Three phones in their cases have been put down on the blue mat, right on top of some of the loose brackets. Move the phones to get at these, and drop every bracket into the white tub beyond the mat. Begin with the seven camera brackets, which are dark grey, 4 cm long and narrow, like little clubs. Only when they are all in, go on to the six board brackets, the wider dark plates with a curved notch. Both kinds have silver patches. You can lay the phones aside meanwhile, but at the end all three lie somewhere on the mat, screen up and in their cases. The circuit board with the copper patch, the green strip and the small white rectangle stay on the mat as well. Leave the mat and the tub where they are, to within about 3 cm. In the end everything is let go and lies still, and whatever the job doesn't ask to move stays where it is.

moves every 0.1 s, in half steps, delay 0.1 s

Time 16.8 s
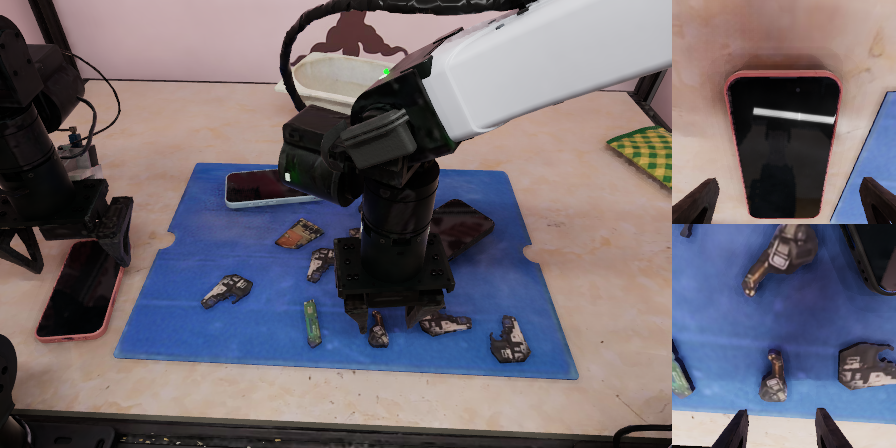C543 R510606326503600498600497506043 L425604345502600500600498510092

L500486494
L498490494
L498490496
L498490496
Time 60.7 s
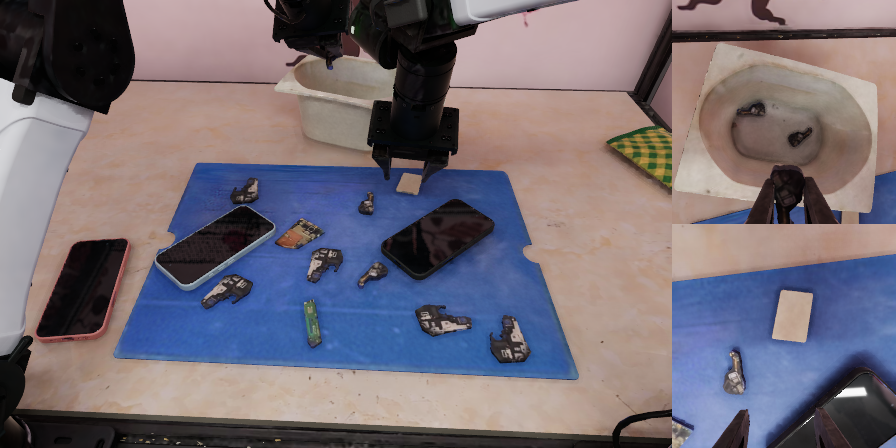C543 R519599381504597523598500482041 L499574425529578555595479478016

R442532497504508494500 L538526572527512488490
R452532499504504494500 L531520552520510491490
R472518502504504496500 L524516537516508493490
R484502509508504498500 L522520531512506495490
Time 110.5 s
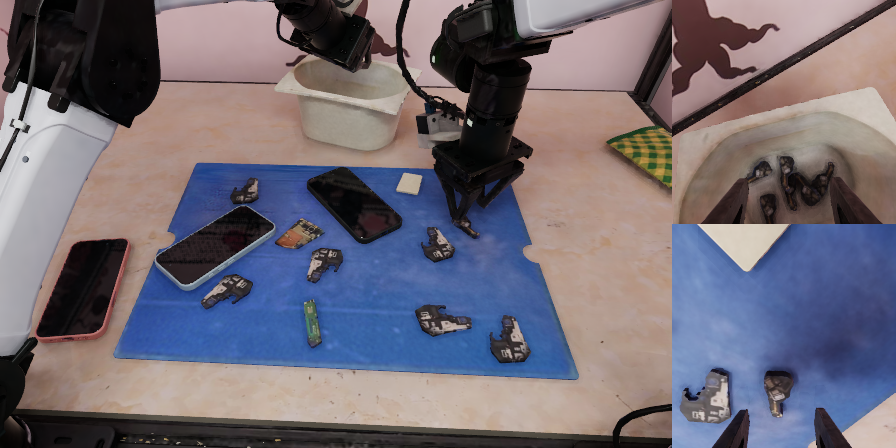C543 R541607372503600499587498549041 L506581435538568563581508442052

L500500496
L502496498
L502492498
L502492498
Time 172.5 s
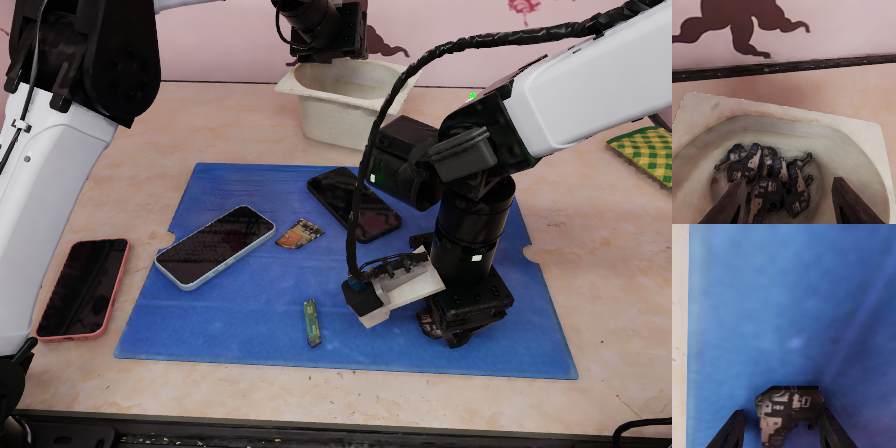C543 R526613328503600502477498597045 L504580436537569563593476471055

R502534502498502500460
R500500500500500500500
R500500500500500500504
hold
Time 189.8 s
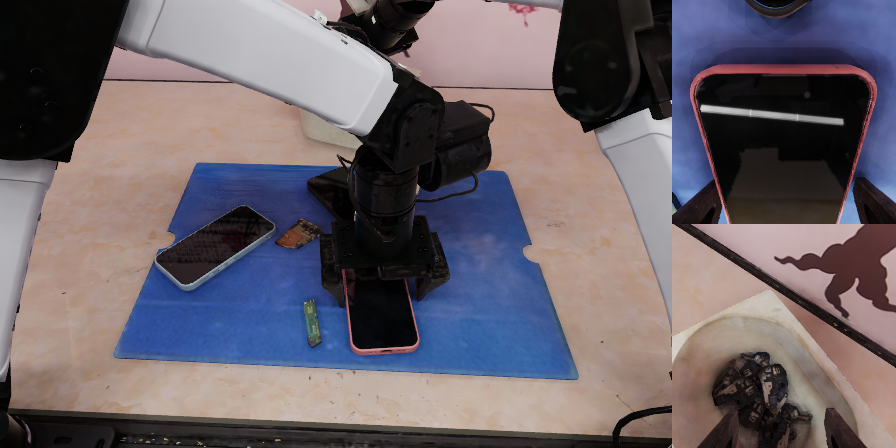C543 R504579435472570566586487550055 L512613338504600500600496508083

L490482499496496508510
L490456501496496508506
L486438499496496508500
L480428493496496508500
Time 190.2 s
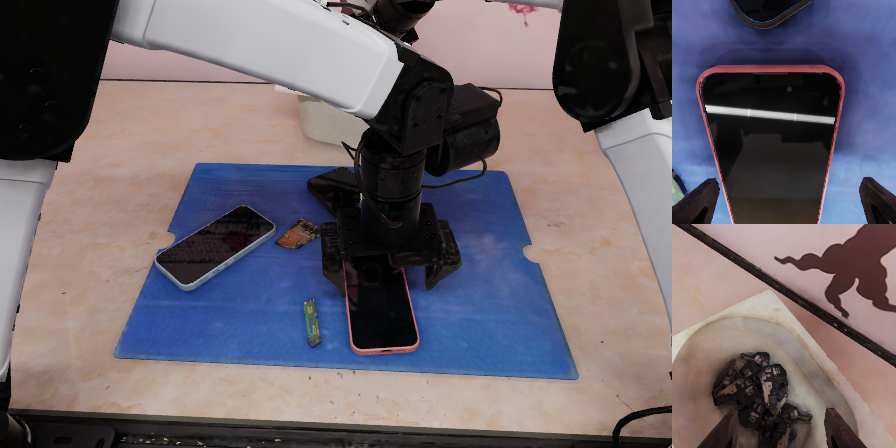C543 R504579435472570566586487550055 L514607339505600501600495508092

L450446507498494506500
L427462522500490504500
L414480535500488502500
L427498528500490504500
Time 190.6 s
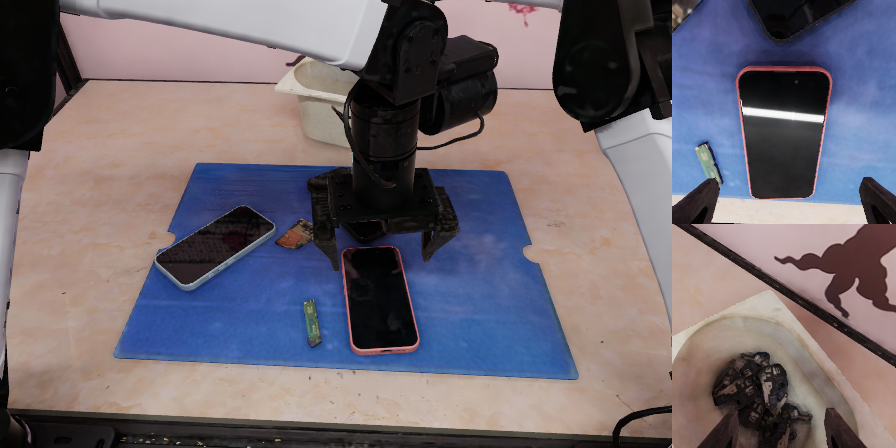C543 R504579435472570566586487550055 L509598342506600502599494511092

L443506521500494502500
L455506517
L457504518502498500500
L461500520
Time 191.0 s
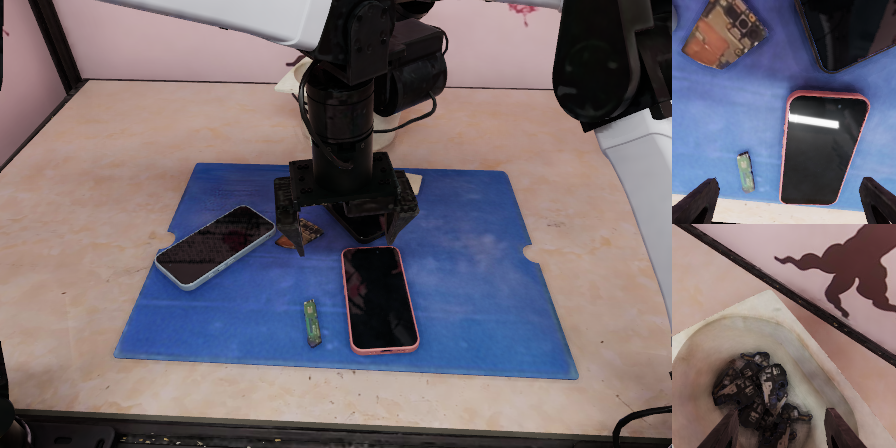C543 R504579435472570566586487550055 L501597346505600501599495515092

L467502516504498498500
L473504512
L474506509502498500500
L475506511
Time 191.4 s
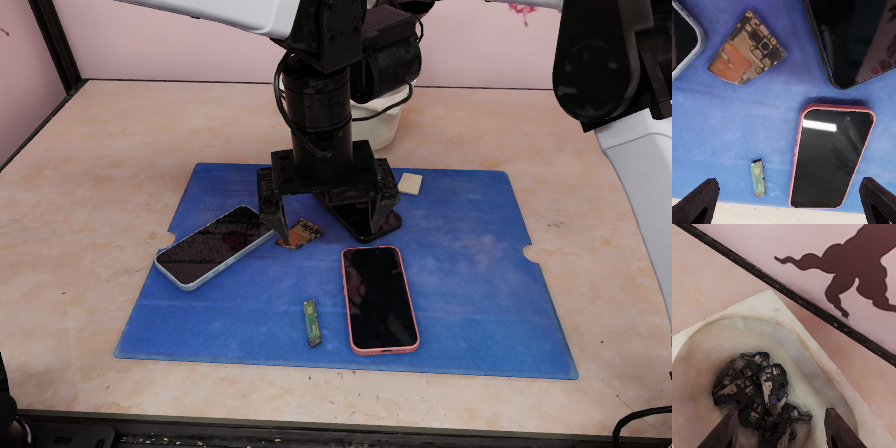C543 R504579435472570566586487550055 L497595349507600503599493516092

L474508509502496500500
L474508507
L480508505
L486508503
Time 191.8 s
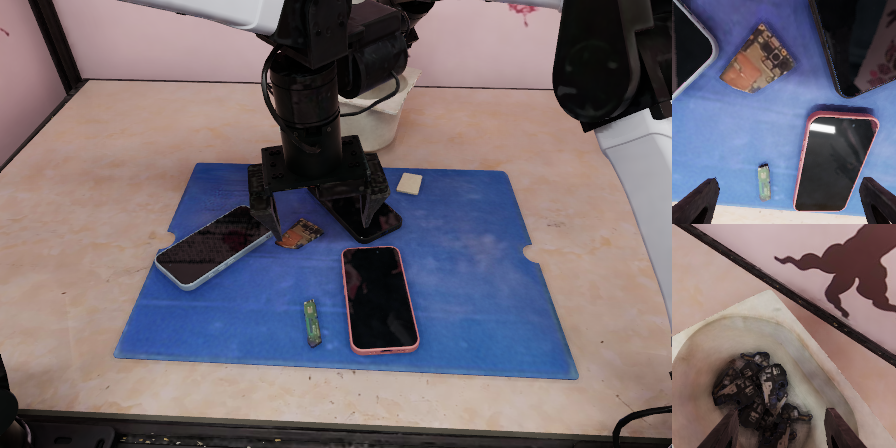C543 R504579435472570566586487550055 L495595350507600504598492517092

L488510501
L488510499
L488510499
L488510499
L490508501
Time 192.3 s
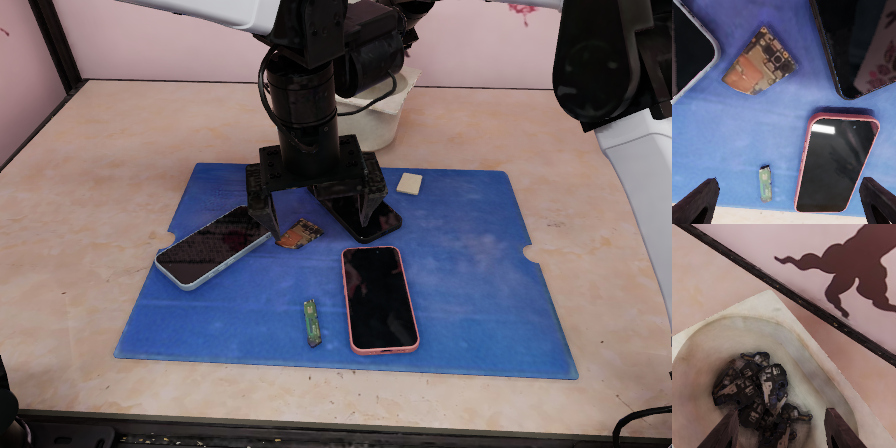C543 R504579435472570566586487550055 L494595350508600504598492517092

L494504502
hold
hold
hold
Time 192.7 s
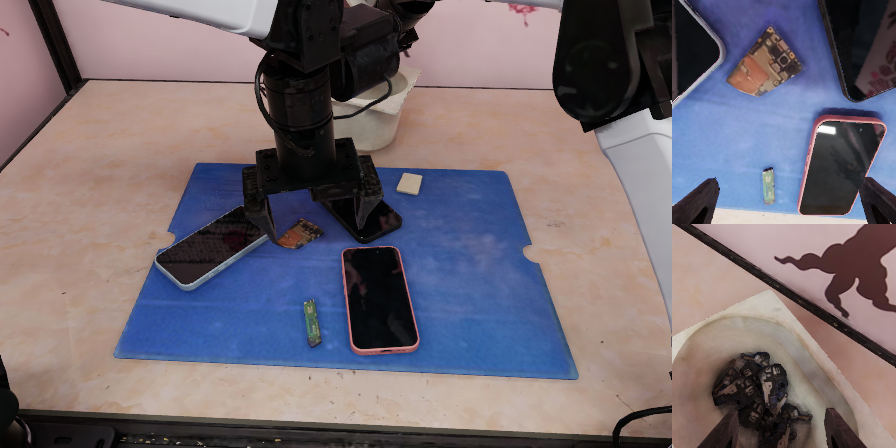C543 R504579435472570566586487550055 L493596350507600504598492517092

hold
hold
hold
hold
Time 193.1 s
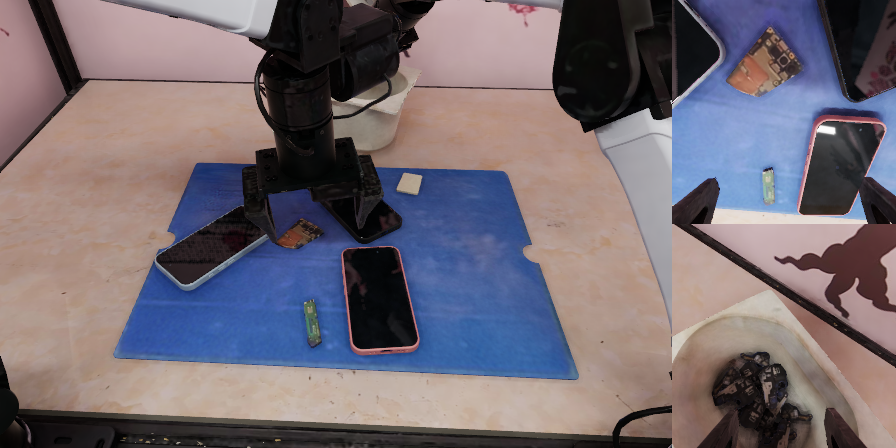C543 R504579435472570566586487550055 L493596350507600504598492517092

hold
hold
hold
hold
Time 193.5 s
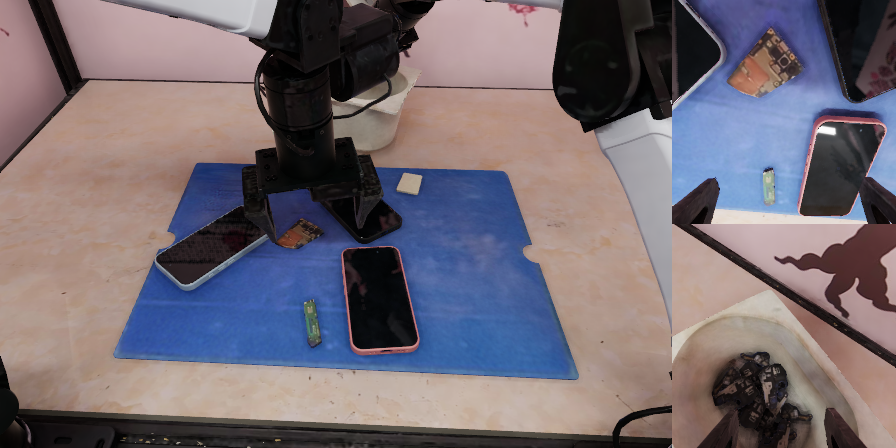C543 R504579435472570566586487550055 L493596350507600504598492517092

hold
hold
hold
hold
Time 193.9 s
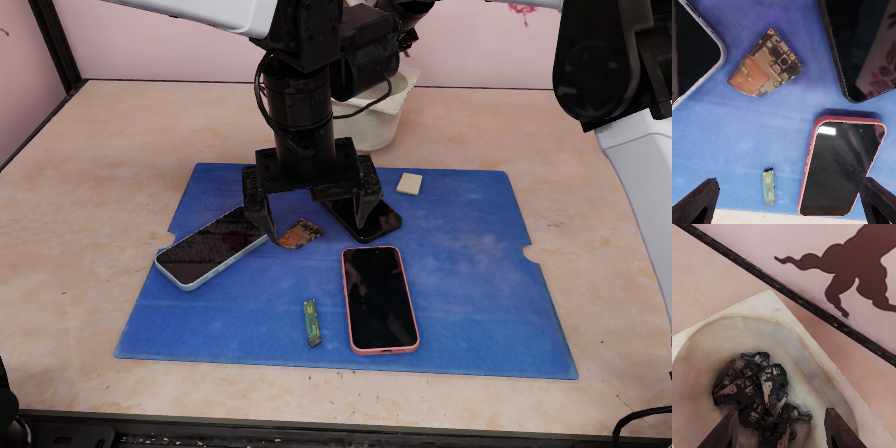C543 R504579435472570566586487550055 L493596350507600504598492517092

done
